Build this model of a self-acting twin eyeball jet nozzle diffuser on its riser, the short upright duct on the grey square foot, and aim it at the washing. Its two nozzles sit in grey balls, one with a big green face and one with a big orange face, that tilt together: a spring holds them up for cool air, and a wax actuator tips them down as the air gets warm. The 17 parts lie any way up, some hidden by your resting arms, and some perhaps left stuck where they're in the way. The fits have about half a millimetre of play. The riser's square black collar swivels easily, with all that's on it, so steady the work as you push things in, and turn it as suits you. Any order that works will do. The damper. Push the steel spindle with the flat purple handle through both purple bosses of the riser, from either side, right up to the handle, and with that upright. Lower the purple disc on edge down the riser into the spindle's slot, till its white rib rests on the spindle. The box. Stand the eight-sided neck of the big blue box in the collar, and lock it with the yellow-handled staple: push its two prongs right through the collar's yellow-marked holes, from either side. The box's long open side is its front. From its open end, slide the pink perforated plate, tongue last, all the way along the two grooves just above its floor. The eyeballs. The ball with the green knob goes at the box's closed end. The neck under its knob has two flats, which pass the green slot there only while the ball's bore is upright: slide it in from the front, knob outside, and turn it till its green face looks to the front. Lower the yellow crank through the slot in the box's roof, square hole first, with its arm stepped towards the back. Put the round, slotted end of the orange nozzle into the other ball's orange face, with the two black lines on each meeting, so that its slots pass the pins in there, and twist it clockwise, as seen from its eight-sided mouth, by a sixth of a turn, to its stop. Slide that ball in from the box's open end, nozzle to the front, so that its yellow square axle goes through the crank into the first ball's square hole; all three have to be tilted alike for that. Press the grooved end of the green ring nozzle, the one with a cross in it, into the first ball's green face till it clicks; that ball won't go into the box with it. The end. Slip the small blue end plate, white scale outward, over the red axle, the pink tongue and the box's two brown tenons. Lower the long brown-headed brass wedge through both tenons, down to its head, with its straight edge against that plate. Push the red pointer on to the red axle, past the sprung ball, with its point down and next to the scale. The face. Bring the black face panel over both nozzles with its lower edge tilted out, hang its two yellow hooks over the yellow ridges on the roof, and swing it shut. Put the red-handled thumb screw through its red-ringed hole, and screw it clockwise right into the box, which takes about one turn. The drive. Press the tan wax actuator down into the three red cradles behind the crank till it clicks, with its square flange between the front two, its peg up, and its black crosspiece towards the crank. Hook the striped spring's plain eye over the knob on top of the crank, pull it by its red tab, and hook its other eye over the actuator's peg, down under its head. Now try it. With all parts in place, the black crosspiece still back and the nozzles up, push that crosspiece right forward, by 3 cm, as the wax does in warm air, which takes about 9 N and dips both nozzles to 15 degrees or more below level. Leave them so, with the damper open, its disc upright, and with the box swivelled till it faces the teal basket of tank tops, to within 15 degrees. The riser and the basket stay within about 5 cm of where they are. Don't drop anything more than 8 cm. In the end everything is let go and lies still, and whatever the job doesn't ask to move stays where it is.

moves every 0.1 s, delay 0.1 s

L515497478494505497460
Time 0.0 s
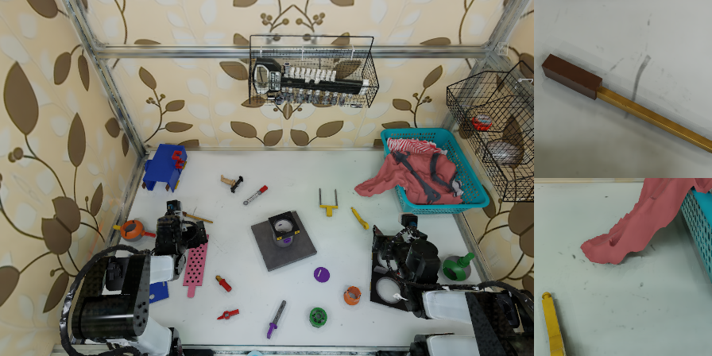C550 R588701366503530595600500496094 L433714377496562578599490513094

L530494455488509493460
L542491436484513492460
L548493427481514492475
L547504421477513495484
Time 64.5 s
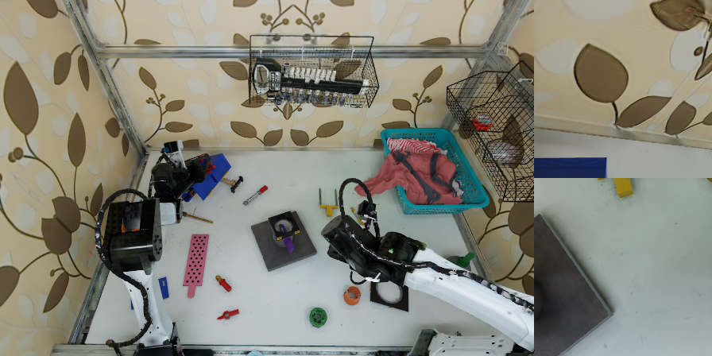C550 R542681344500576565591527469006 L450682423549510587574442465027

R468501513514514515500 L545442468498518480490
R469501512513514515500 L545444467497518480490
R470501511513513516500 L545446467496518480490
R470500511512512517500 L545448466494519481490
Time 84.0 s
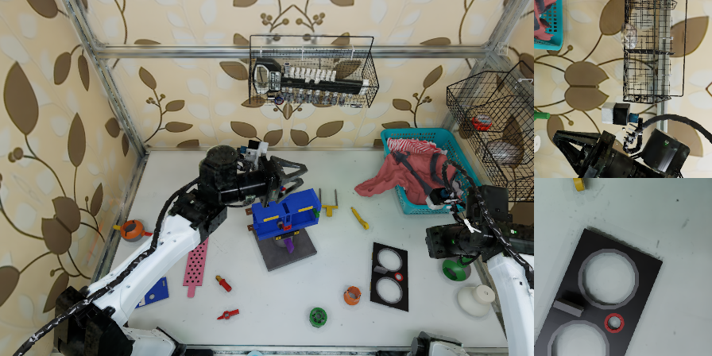C550 R595672339495588547599499511006 L522631354591523536523403503039

L509564495508472553500
L507583512511475554500
L507601526512479555500
L505601530514483554500
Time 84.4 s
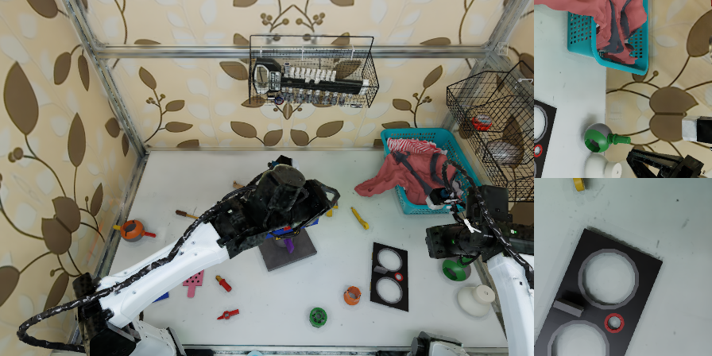C550 R595672339495588547599499511006 L533643349570550551557418501039

L506587529517488551500
L509574526519493549500
L511568525521497548500
L511569525521499549500
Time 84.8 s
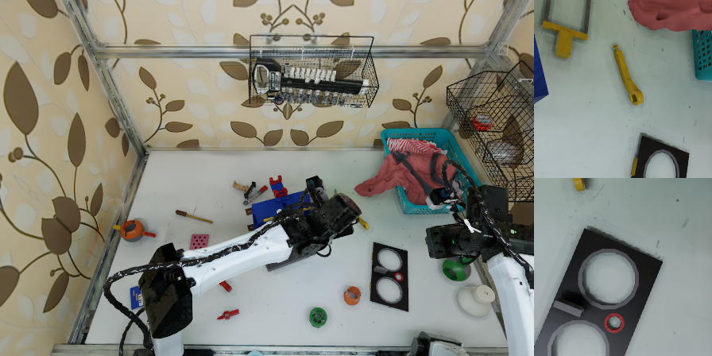C550 R595672339495588547599499511006 L544675357534569564591458497039

L508570527520500549500
L506569530520501548500
L496557538515500537500
L488546544511499527500
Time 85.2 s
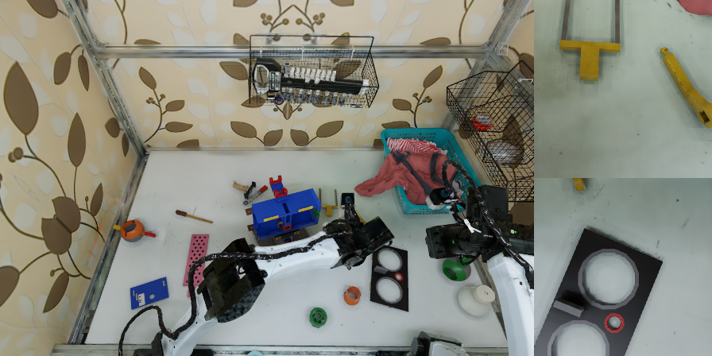C550 R595672339495588547599499511006 L552697363512567573599493490039

L485527538508499517500
L486513536507498510500
L488504524506498507500
L491502513505498506500
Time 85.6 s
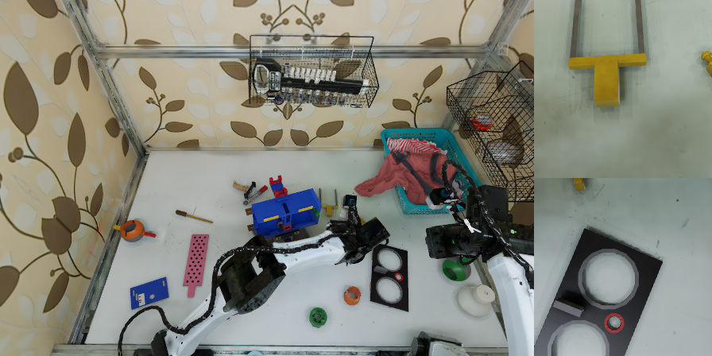C550 R595672339495588547599499511006 L551707372504564576599508489039

L491504506503498506500
L490506505503498507500
L490506504502498507500
L490506504502498507500
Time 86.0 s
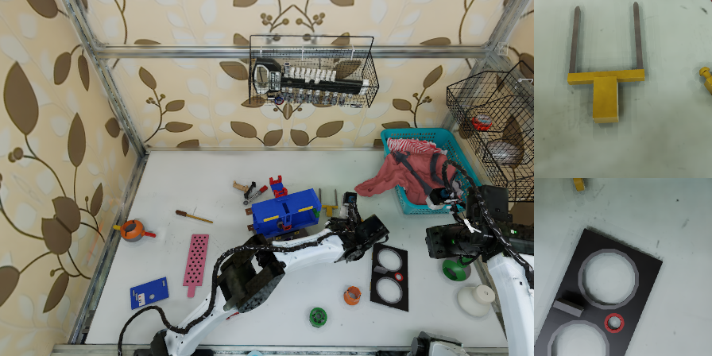C550 R595672339495588547599499511006 L551706374504563578599508489039

L491506503502498506500
L491505502501498505500
L493504501500499504500
L495503500
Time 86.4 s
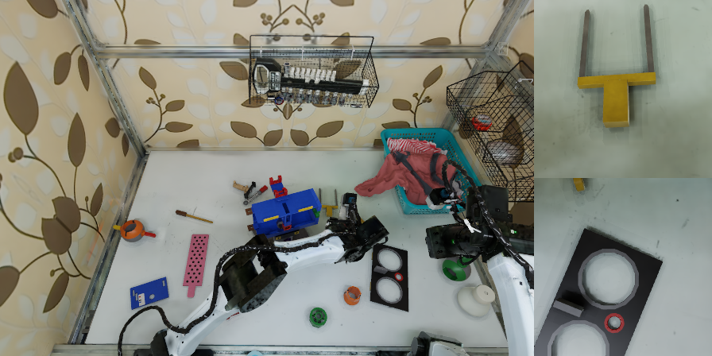C550 R595672339495588547599499511006 L550707375501561579599512490039

L496502500
L498502500
L498502500
L499501500
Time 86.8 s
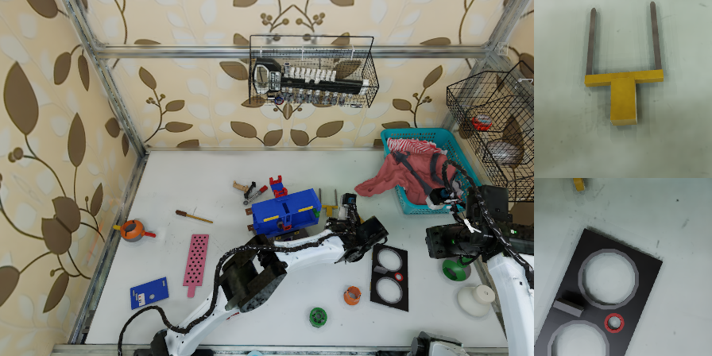C550 R595672339495588547599499511006 L549707375499561579599514490039

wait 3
L500507507501500497500
L500513514503500495500
L500518520504500493500
L502518523505500491500
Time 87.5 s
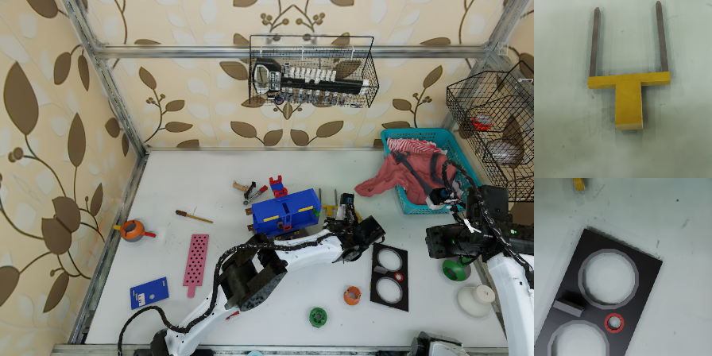C550 R595672339495588547599499511006 L548709377499561580599513491039

L507517524506501489500
L509516523506502488500
L511515522506503489500
L512514522505503490500
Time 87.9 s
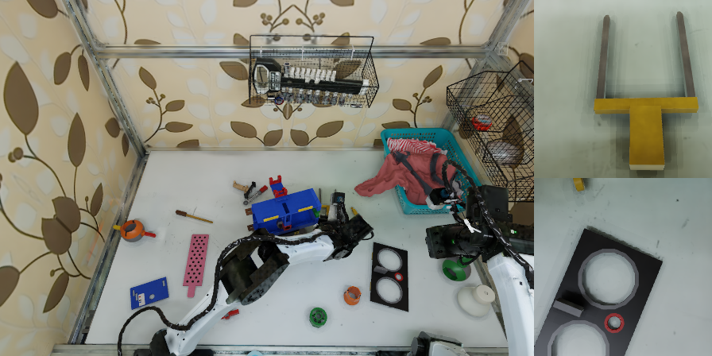C550 R595672339495588547599499511006 L546716384501556583599508493039

L511512521503503492500
L512510519502503493500
L513504514501503494500
L515497511501503494500
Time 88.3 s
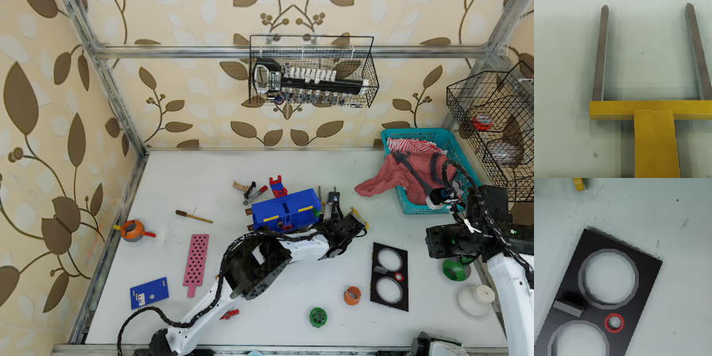C550 R595672339495588547599499511006 L546722390503554584600505494039

L513497506501503495500
L511497503500503496500
L510497502500503496500
L510497501500503496500
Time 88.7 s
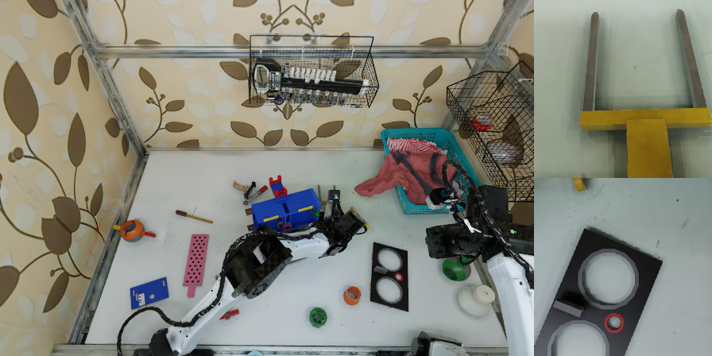C550 R595672339495588547599499511006 L547722392504554584600504493039

L510497501500503496500
L510497501500503496500
L509497501500502496500
L506497501501502497500
L504497501
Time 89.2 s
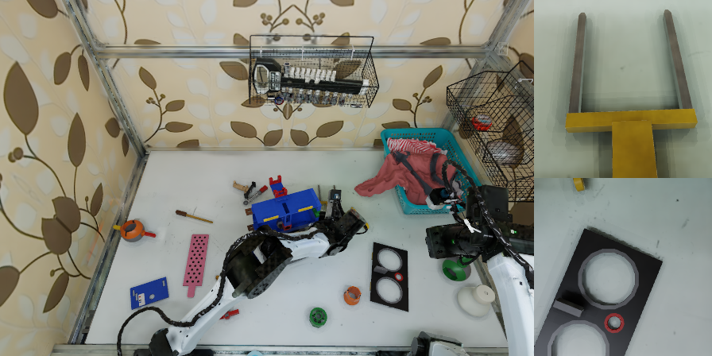C550 R595672339495588547599499511006 L549721392507554584600501491039

L502498501
L499500500
hold
L498501499
